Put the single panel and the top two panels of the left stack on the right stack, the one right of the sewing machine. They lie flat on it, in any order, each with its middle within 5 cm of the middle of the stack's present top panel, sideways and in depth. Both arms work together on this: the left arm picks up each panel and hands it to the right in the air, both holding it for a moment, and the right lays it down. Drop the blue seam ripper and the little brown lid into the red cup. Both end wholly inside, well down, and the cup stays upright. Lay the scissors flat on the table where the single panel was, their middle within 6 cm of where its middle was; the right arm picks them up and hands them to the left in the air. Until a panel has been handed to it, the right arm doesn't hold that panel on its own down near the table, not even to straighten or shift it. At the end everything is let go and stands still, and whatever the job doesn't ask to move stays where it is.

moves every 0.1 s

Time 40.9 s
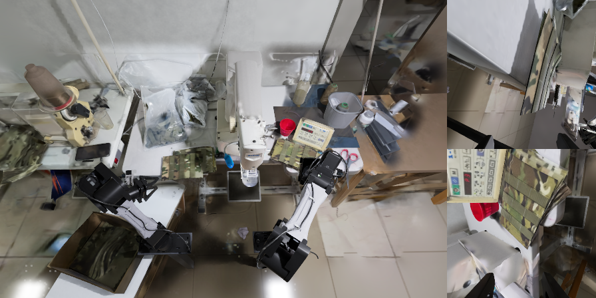C557 R579709362505572569493569428046 L423740360570541558531409527058

hold
hold
hold
R497497499 L497504503
R495493498501501500500 L494508505
R488484495502501499500 L503512513
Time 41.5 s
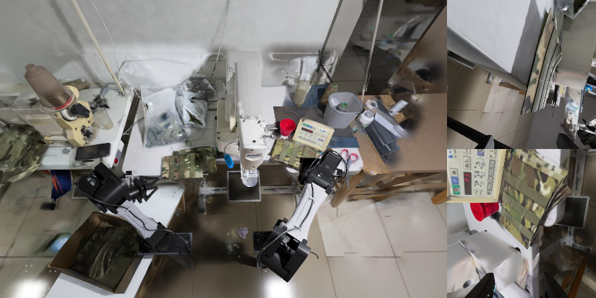C557 R579709362505572570494570429046 L423740360570541559530409529058

R482475492503502499500 L513516521
R478466488504502499500 L520514526
R478461486504504500500 L520508529502500502500
R479461483503504501500 L504499527505498504463
R479464482502504502500 L493495523507497505463
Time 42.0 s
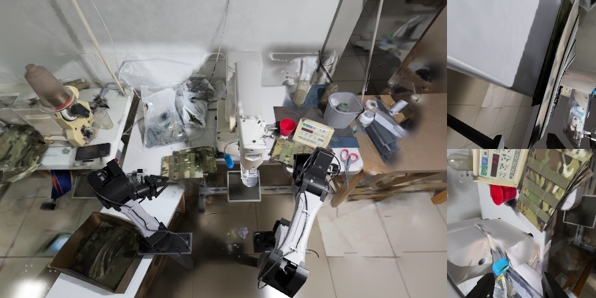C557 R570695360505565576499576435046 L433746364572543555529410533031

R480465480501504503500 L491480518507498504477
R481465480501503504500 L495466514506499504495
R482465479501502504500 L498453514506500504491
R483465479501502504500 L501447514505500502493
R482465479501501504500 L505448516503500501493
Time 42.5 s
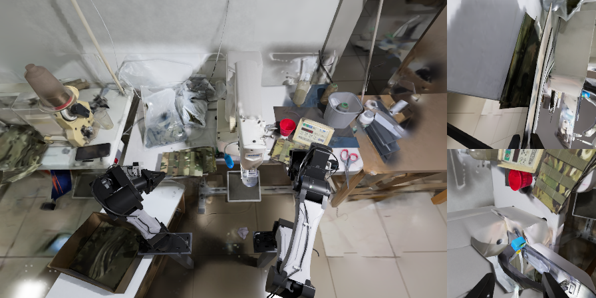C557 R561679356502561579500579439046 L432733368569543559532410529009

R482465478502500504500 L509450515
R483465478502500504509 L508453513501500499493
R484466479502499504509 L506456512501500499495
R484465479502498505505 L509449512500499497500
R485464479502498505500 L515439512501499495500
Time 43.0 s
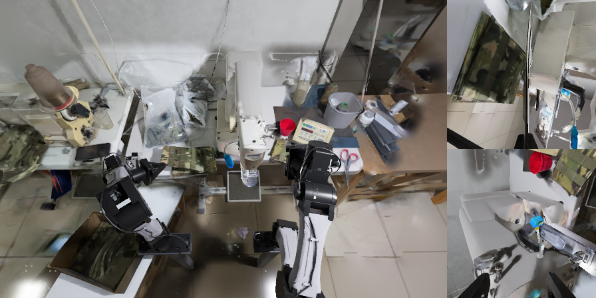C557 R553662350495553584502585447055 L436717371570541558528409530003

R484466481501497505500 L518427513503499494500
R483469484500496505500 L518420513504499492499
R485471486499496505500 L517418511504499490499
R486471486500497505500 L516418508503499489499
R486470487501497505500 L516417505504499489499
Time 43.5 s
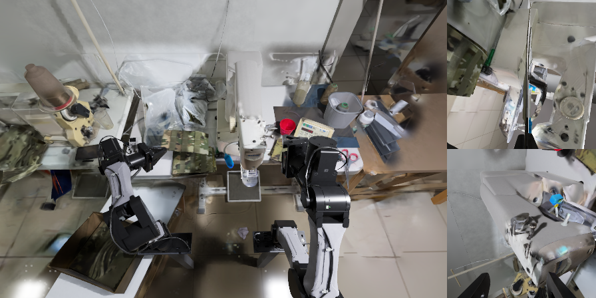C557 R545646345482547587505588453055 L442691374572533561519406529003

R485470487501497505500 L517416503505499489499
R486469490501498505500 L519415501505500489499
R487470493501499505500 L519414500505501489499
R490477498501502504500 L518421500506502491499
R494483501500505503500 L518430498506502492499
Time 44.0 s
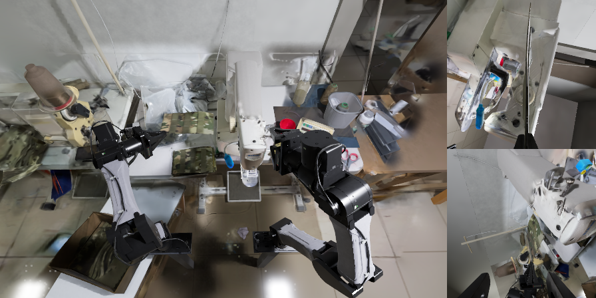C557 R533632341464540584508591460055 L449665373576523561504405531003

R497486503501506503500 L518436498507502494499
R505491505500509502500 L513449499508501497499
R502493506501508502500 L515446499510502499499
R496492507501505502500 L518444497511502499499
R488490507502502502500 L523438496511503499499
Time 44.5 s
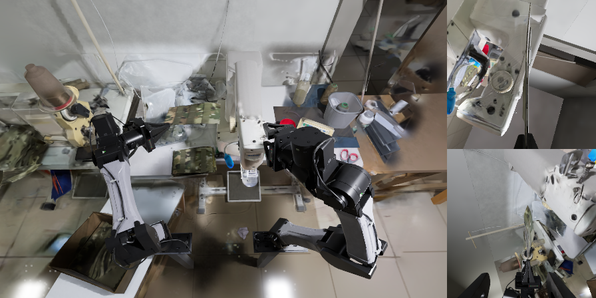C557 R528628342463538585507592462055 L455652372579518558495407535003

R493491508502504502500 L516447497512502500499
R489493510503504502500 L520451497511502500499
R488493512504504503500 L526454496510502500499
R483492514505504504500 L534451494510503500499
R480497517504504504500 L537455494511503501499
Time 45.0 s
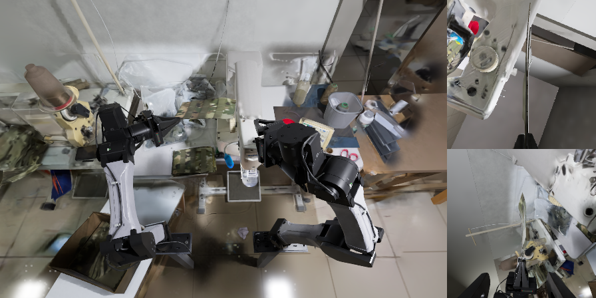C557 R522627345462536585508593464055 L467642369586515550493408539003

R478500519503504503500 L538462494510502501499
R480501519503504503500 L539469496509502500499
R483499516503504504500 L535474499509501500499
R487499513503504504500 L530476501511500500499
R488500519503504504500 L516475505512497501499
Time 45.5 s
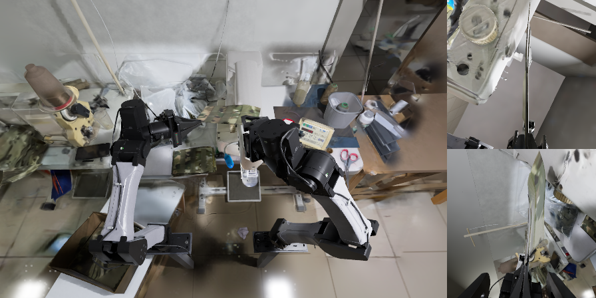C557 R515629350462535586508593465055 L484640363591517537498411545002

R489502524502504503500 L505475508513495500499
R490502524502503503500 L498475510514493500499
R489502522502500502500 L498475509514494500499
R488501517502498502500 L498475509515495500499
R489500514502498502500 L498474508515495500499
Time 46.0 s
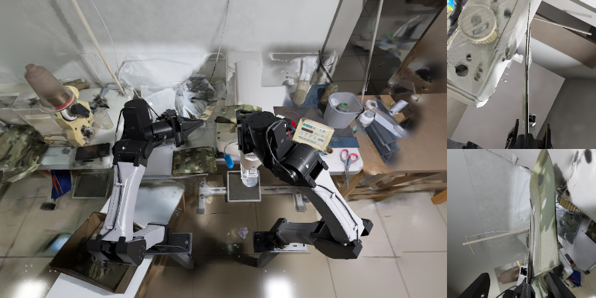C557 R512632359466535587507593465055 L484640364590517540497411545002

R490499511502498502500 L499475506514496500499
R491500511502498502500 L500478504513498500499
R492501511 L500483502510499500499
R493501511501498501479 L500489501507500500499
R492501510501498501479 L501494500504500500499
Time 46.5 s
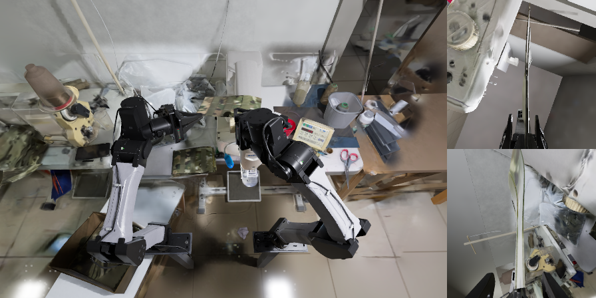C557 R510633362465534587506594465040 L484635366589513544496407536002

R493501509501498501488 L501497500
R494500506501499501466
R495499504501499501466
R496499503501499501488
R496502502
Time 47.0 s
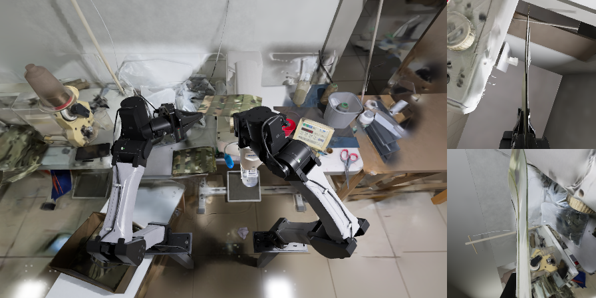C557 R509633364465533588505594466002 L484634366589512544496406534002

R496502502
R496502502
R497501502
R497501502
R497501502
R498501501
R498501501
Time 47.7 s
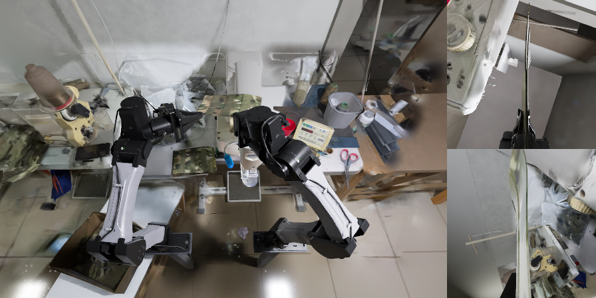C557 R509633364465533588505594466002 L484634366589512544496406534002

R498501500
R498501500
hold
L500500499500501500540
L500500499500501500540
L500501499499501500525
R505494498 L500502499
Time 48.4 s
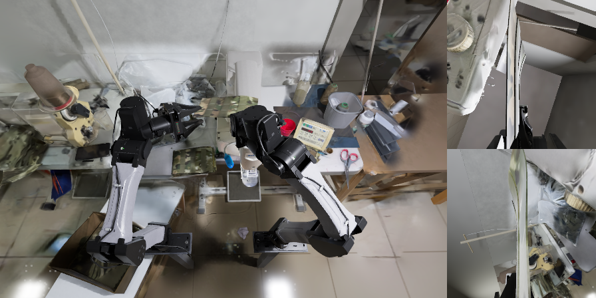C557 R507635365464535586507593465002 L484633366589512545496406534041

R506493497 L500503499
R506493497 L501503499
R513491501502503502499 L487501493
R521490506502504502499 L474500486
R524489507503504502499 L467499483
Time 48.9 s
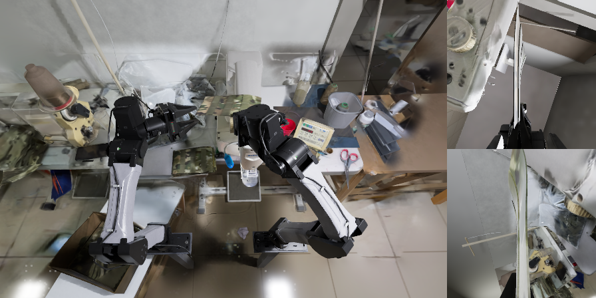C557 R511635367467535588505593465002 L479633366588512546495406535041

R530488510503504503499 L479506483500501501540
R534487511503504504499 L494513485499502502540
R538487515503504504499 L500522491498501503531
R524489509503501503499 L500525497496500503512
R521490508503500503499 L497537502494498504506
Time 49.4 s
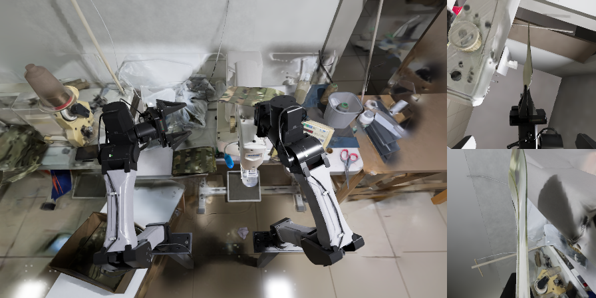C557 R526633373476533591499594465002 L474634362588512547496405532092

R524489508504500503499 L495546505494495506500
R535489512504502504499 L493555506494493508500
R525489508504501503499 L494544505495493507500
R521492506504499503499 L493544505496493508500
R523494507504499503499 L492547504496492509500
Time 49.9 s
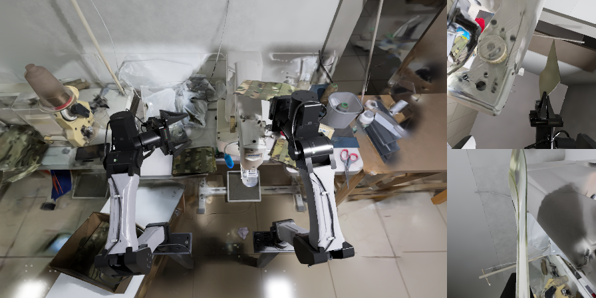C557 R540631377481531593494594467002 L473647363584519550500407536092

R534497510504501503499 L491555504495491510500
R524498508504500502499 L492545504496493508500
R520500506504498502499 L491545503496493509500
R523502506504498502499 L490547502497493509500
R533504507504501502499 L488554501496492510500
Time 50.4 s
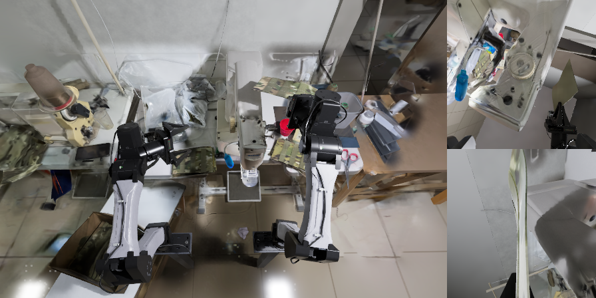C557 R555634381488530595488594469002 L471662363579528555504409540092

R523501505504500502499 L490543502497493509500
R518504503504498501499 L489541503498493510500
R521509503505498501499 L488544502498493510500
R531515503504500501499 L487553501497492511500
R521509502504499501499 L489542502498493509500
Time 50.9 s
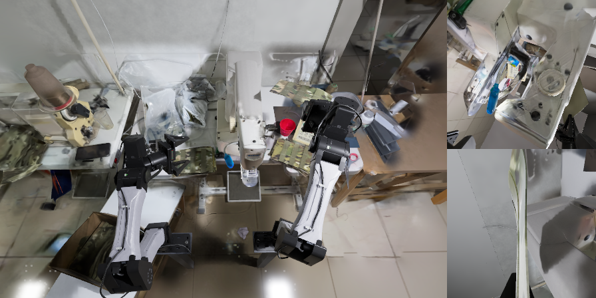C557 R569641382493530595483594470002 L468677362572538558509412546092

R516508501505497500499 L487540503500493510500
R516513500505497499499 L486540503501493511500
R523522498504498499499 L485548501500493512500
R516515499503498499499 L487539502500494510500
R511515498504497498499 L486538503500494510500
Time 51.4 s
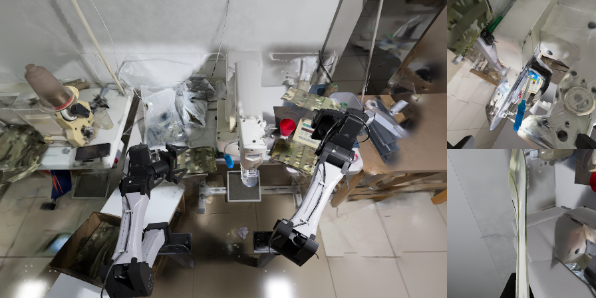C557 R578651382495529595481594470002 L464691361565546561514414550092

R509518498504496497499 L485540503500493511500
R514529497503497497499 L483548502499493512500
R510520498503497497499 L486539502499494511500
R507519498503496496499 L484538503500493511500
R505520498504496495499 L483539504500493512500
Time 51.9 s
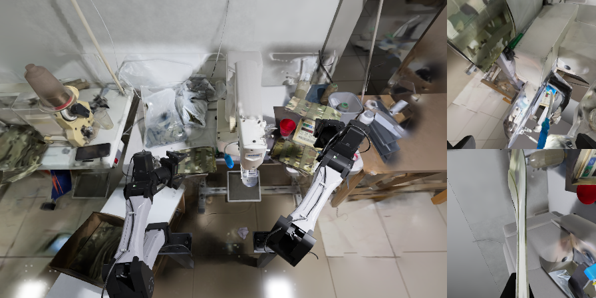C557 R584663381495530595483594469002 L461703361557553563518417553092

R507531497503496496499 L481548503499492513500
R505523497502497497499 L484538502499494511500
R503522498503496496499 L483538504500494512500
R501523499503496495499 L482539505500493513500
R502534498502496495499 L480547505499492514500
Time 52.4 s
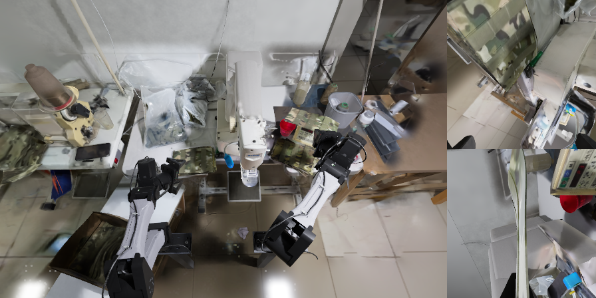C557 R586678380494532594485593467002 L456716361546560565522421557092

R501524499502497496499 L483540504499494511500
R501523500502496495499 L482538507499494512500
R500525501502496494499 L480540509499493513500
R500536501501496495499 L478547509498492514500
R500530501500496497499 L482539506498493512500
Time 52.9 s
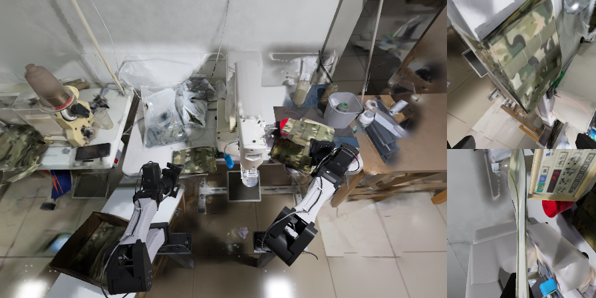C557 R586692379493534594490593465002 L451731363536567565526426562092

R500530503500496497499 L484532510499495512500
R499532504500496496499 L486529515499496512500
R497542504499496496499 L486533517498496512500
R497533504499496497499 L488527512498497510500
R497530505500497496499 L493519513498499508500
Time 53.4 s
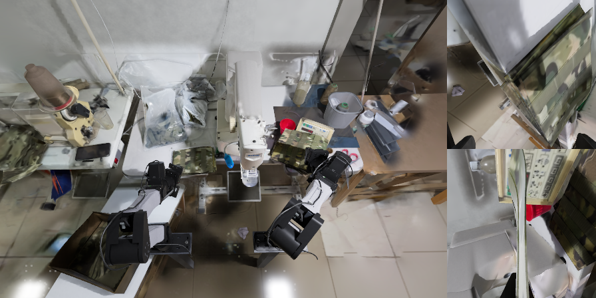C557 R586706380492538592494592462002 L448741367528573562529432567092

R497526507501497495499 L497510515500500507500
R495530506500497495499 L500509516498501506500
R496529506499498496499 L499505517499501505500
R498523505499499496499 L498503515500501505500
R499518505500499496499 L497505511499501505500
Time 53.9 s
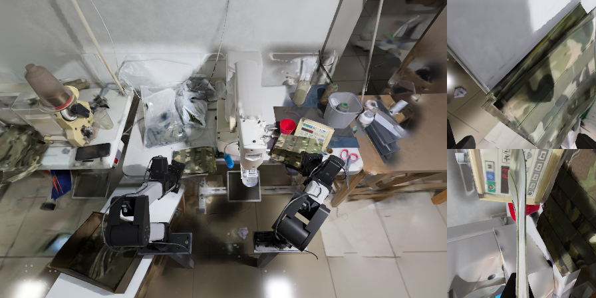C557 R584716381489538592499592461002 L450743372528576559532435569092

R500516504499499497499 L498506507499501505500
R499515503 L497506505499500504500
R499515503499500498499 L497506504499500504500
R498516502 L497505504499500504500
R498516502498500498499 L497505505499500504500
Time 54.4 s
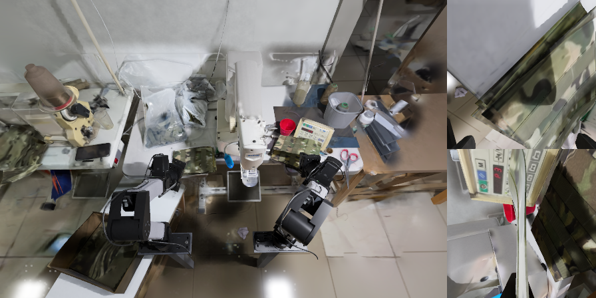C557 R584719382489539592501592461002 L450743374528576558532435569092

R498515502 L498505504499501504500
R499511502 L497506502499500504500
R499510500 L497507501499500504500
R499508500 L497507500499500504500
R499508500 L497506500499500504500
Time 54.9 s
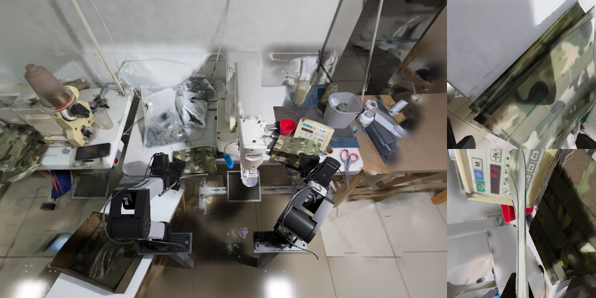C557 R584721382490538592503592462002 L450744375528577558533436569092

R499508500 L497506500499500504500
R498509499 L497504501500500504500
R498508499 L497503501500500503500
R499505499 L498501501
hold
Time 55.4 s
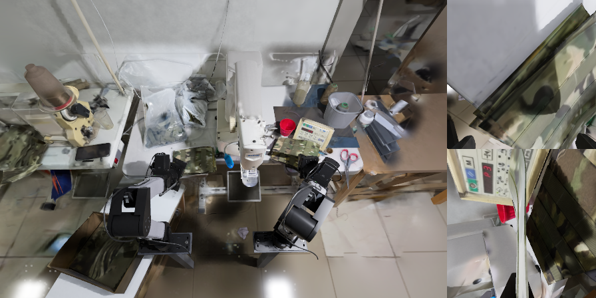C557 R583723382490540591503592460002 L450745375526578557535437569092

hold
hold
hold
R501502494 L502510502496501500500
R501504489 L503519505492501500500
R501510489 L500523501491500499500
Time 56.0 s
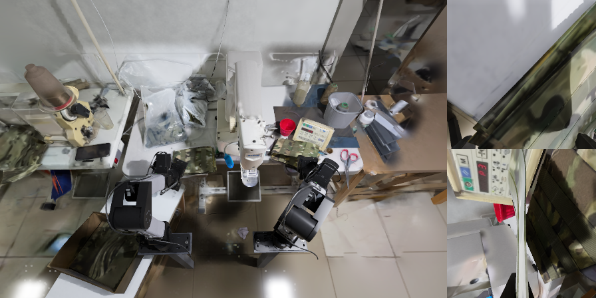C557 R583725381490541591503591459002 L450749376525581553536441572092

R501511492 L496521494492498499500
R502518493501499500514 L489512486495496499500
R502528492500499501512 L486511478495494499500
R501531489498499501517 L482512471494492499500
R501522491498499500508 L481513465494492499500
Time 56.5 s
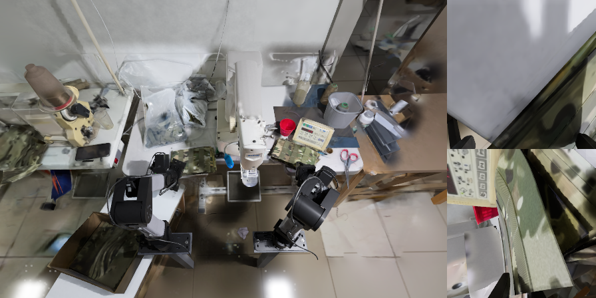C557 R583736377490545589501589455019 L447750376524581554533441574092

R503506484496498498505 L481513462493491499500
R505499473493498497500 L481514461493491499500
R504498460487498499500 L483515461493491499500
R499498453483497501500 L484515461493491499500
R493502463485496504500 L489515467492493499500
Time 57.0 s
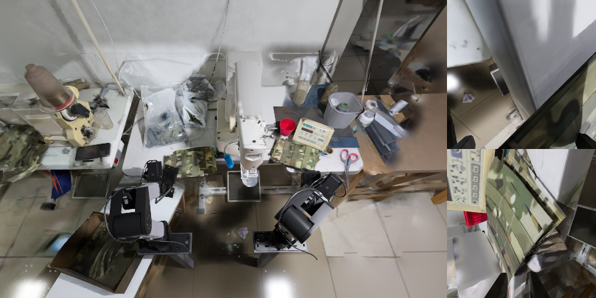C557 R588735367497554584508584447022 L440751369518580557525440576092

R489493469486496506500 L494515472492495498500
R487483472487496507500 L498514476492497498500
R491478479491497506524 L499501478499497500500
R492482485493498505524 L499488480506497501500
R488490487494497508513 L495482478510496502500
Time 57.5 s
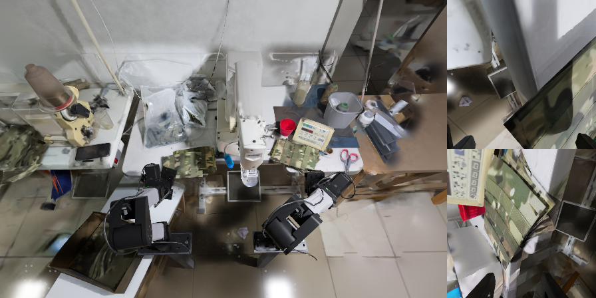C557 R587729361495562578510578439045 L438747367516576563525435572092

R488488489495498508500 L491482480511494502500
R492477492497498505500 L488495478507500497500
R494469493499498504500 L487506478505507494500
R494465493499497504500 L491510480504514490500
R493464492499497505500 L501508483507522489500
